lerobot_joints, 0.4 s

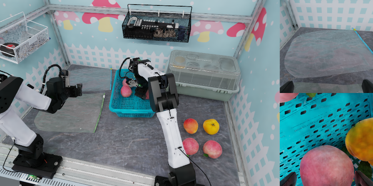R joints 29 140 124 -61 16 -47, 481 -92 56, 31 -14 -94, 91 -25 34, 83. L joints -3 87 23 46 -11 -4, 395 317 119, 94 15 -31, 15 -99 -1, 94. Camera -242 -194 744, 71 14 -69, 19 -98 0
{"right_j1.pos": 29.1, "right_j2.pos": 140.0, "right_j3.pos": 123.7, "right_j4.pos": -61.3, "right_j5.pos": 16.1, "right_j6.pos": -46.6, "right_grip.pos": 88, "left_j1.pos": -3.2, "left_j2.pos": 87.1, "left_j3.pos": 22.8, "left_j4.pos": 45.9, "left_j5.pos": -11.2, "left_j6.pos": -3.7, "left_grip.pos": 100}

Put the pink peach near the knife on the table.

{"right_j1.pos": 28.5, "right_j2.pos": 141.5, "right_j3.pos": 122.5, "right_j4.pos": -58.7, "right_j5.pos": 16.0, "right_j6.pos": -47.2, "right_grip.pos": 84, "left_j1.pos": -3.2, "left_j2.pos": 87.1, "left_j3.pos": 22.8, "left_j4.pos": 45.9, "left_j5.pos": -11.2, "left_j6.pos": -3.7, "left_grip.pos": 100}
